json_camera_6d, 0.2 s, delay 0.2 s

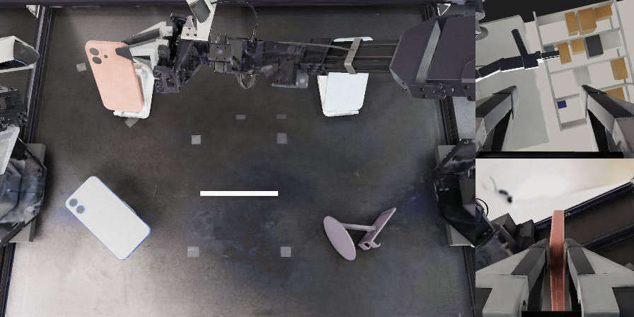R -186 -182 704, -100 -8 5, 9 -78 62, 11. L -287 35 456, 10 96 25, 97 -4 -24, 49. Camera 805, -1 -28 -96
{"right": {"position": [-0.186, -0.182, 0.704], "rotation": [0.011, -0.626, -0.780, 0.094, -0.776, 0.624], "gripper": 0.011}, "left": {"position": [-0.287, 0.035, 0.456], "rotation": [0.224, -0.271, 0.936, 0.969, -0.039, -0.243], "gripper": 0.049}}

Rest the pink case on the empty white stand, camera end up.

{"right": {"position": [-0.184, -0.187, 0.712], "rotation": [0.014, -0.633, -0.774, 0.102, -0.769, 0.631], "gripper": 0.000}, "left": {"position": [-0.287, 0.035, 0.456], "rotation": [0.224, -0.271, 0.936, 0.969, -0.038, -0.243], "gripper": 0.050}}
